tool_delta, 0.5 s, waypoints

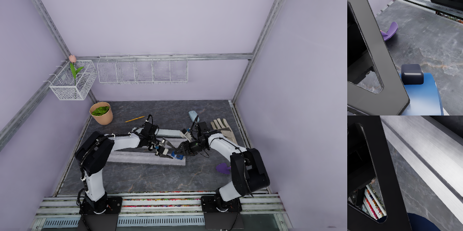R 29 757 352, -83 55 -11, 51 82 26, 58. L -1 764 357, 89 29 -34, -44 48 -76, 51. Camera 877, 0 77 63, 100 0 0

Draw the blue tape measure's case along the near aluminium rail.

R500500500500500500494 L497501513501499500501
